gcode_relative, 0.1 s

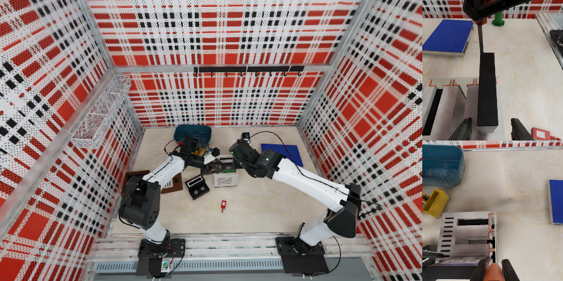R 315 -54 251, 73 7 -68, 5 -100 -4, 14. L 304 40 185, 3 -90 -44, -100 -3 0, 36. Camera -138 87 896, 65 -1 -76, -1 -100 0

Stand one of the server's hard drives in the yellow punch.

T1 G91 G1 X0.0 Y0.0 Z0.0 A0.0 B0.0 C0.0 S0.0
T2 G91 G1 X-0.8 Y-1.2 Z-1.2 A0.1 B0.2 C-0.1 S35.9
